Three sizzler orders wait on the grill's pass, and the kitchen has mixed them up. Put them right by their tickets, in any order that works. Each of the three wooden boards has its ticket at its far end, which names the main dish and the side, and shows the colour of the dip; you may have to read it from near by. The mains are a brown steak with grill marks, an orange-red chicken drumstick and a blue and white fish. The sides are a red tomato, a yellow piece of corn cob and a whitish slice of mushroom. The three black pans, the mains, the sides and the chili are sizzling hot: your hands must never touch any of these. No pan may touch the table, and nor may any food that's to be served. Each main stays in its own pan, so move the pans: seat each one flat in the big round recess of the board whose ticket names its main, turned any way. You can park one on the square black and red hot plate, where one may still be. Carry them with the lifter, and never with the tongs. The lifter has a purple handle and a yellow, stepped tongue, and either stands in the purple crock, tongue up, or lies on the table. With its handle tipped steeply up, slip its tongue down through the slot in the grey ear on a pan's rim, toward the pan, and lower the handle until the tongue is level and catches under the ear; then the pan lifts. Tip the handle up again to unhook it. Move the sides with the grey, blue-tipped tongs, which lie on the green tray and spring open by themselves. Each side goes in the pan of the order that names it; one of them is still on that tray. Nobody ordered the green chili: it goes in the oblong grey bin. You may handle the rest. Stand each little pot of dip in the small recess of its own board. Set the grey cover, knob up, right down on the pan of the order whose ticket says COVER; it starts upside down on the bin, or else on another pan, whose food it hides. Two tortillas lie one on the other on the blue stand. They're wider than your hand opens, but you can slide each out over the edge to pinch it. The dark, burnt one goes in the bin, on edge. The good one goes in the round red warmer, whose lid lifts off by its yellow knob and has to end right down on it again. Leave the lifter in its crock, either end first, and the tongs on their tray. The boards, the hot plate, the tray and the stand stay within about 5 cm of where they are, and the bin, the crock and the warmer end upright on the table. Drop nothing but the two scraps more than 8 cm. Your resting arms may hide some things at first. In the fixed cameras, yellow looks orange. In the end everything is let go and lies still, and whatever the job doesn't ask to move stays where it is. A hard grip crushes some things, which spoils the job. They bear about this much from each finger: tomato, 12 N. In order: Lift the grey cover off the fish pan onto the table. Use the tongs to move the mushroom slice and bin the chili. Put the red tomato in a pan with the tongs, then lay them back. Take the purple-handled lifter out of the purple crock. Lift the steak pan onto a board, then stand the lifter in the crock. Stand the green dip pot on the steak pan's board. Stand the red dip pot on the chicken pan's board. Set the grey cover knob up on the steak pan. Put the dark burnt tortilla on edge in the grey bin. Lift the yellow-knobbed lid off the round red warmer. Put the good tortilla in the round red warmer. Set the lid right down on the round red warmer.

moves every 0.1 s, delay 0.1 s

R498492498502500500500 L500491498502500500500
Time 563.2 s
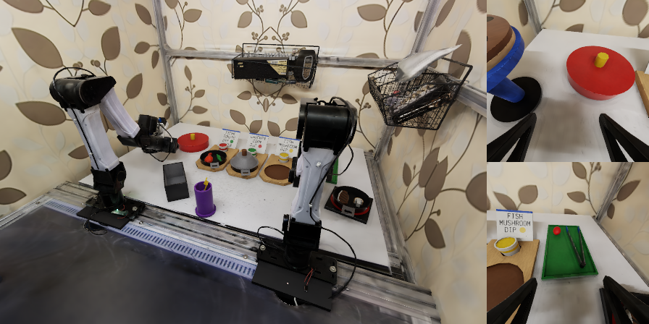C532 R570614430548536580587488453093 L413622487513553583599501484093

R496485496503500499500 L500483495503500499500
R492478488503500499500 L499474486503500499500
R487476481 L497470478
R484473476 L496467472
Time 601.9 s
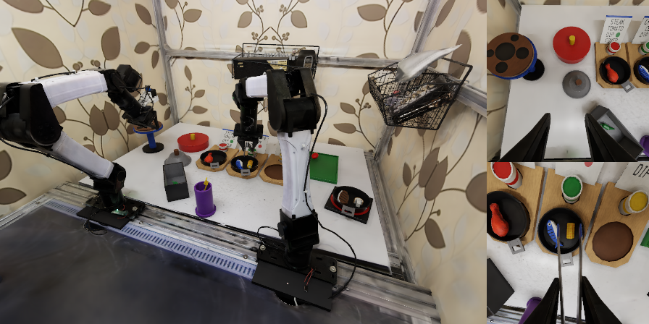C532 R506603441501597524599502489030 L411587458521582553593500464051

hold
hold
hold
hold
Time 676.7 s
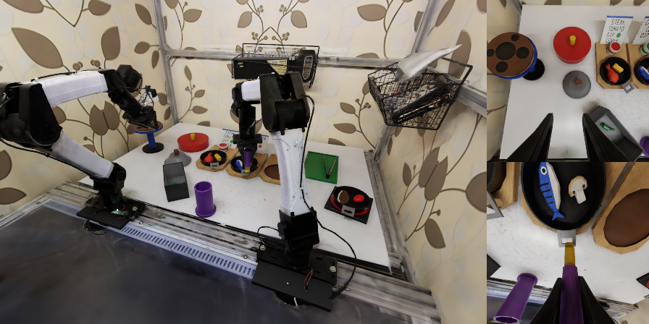C532 R505610430502600493600499504022 L412587458520582554594500465044

R497495502
R497495502
R497495502
R498497502
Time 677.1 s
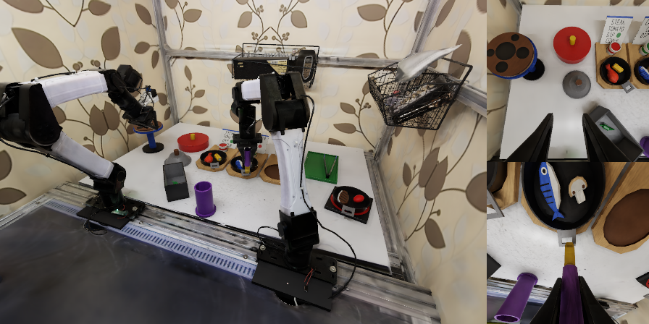C532 R505609430501600494600499504022 L412587458520582554594500465044

R498498501
hold
hold
R499500501
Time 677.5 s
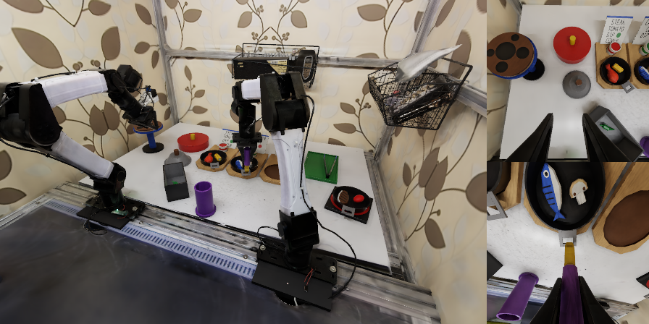C532 R505609431501600494600499504022 L412587458520582554594500465044

hold
R499502501
R499504501501499500490
R499507501501498500490
R499510501
R499512501500497500490
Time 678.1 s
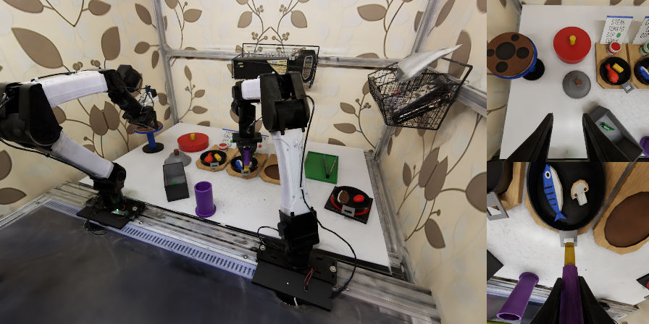C532 R505609431500600494600500504022 L412587458520582554594500465044

R499514500
R499514501501498500490
R499515501
R500514501502499500490
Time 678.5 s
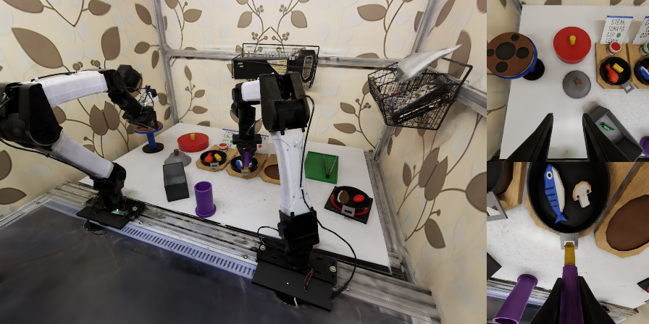C532 R505611431500600495600500506022 L412587458520582554594500465044

R500511502503499500490
R500510501503499500490
R500506500
R501503500
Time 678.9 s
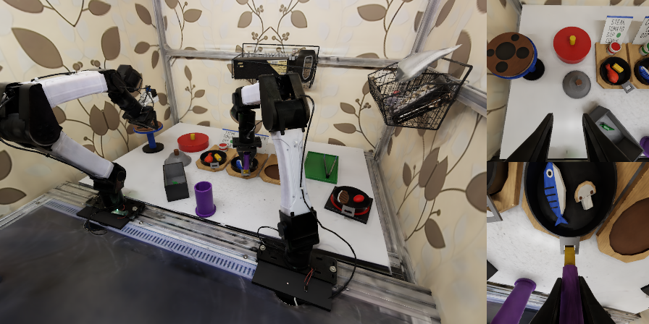C532 R504614432500600496600501506022 L412587458520582554594500465044

hold
hold
hold
hold
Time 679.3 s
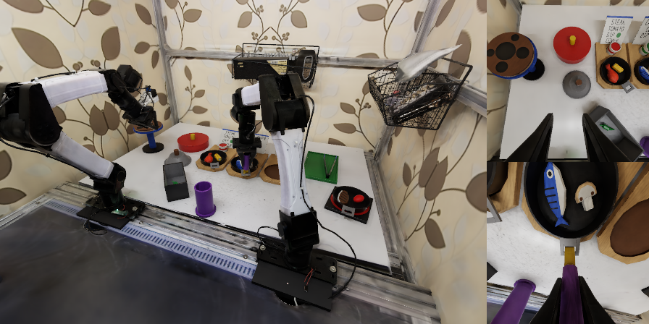C532 R504615432499600496600501507022 L412587458520582554594500465044

hold
hold
hold
hold
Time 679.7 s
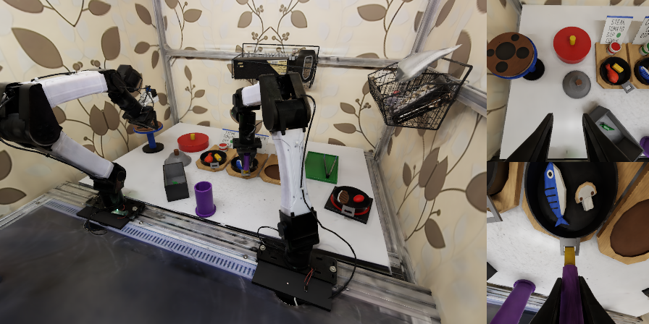C532 R504615432499600497600501507022 L412587458520582554594500465044

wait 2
R500500499501500499490
R500501499503500499490
R501501498505500499490
R501502497507501499490
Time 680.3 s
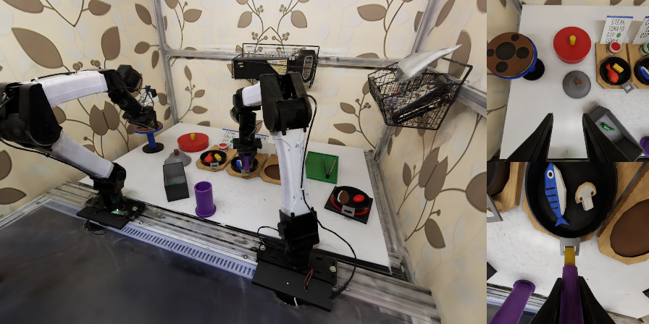C532 R504615431499600499600501507022 L412587458520582554594500465044

R500502497508501499490
R500502497509501499490
R500503497510501499490
R500503497511502499490
